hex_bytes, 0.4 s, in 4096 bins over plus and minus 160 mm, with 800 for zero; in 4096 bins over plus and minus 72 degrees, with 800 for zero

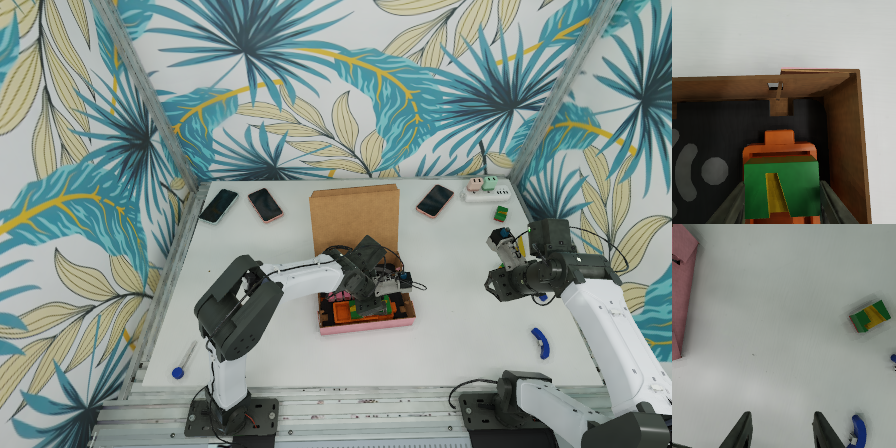R 361 688 368, -12 91 40, 96 0 28, 39. L 105 801 374, 51 86 3, 8 -2 -100, 46. Camera 859, -1 78 62, 100 2 0

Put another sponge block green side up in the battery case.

8008008008008008009547D57F68738008008009EF
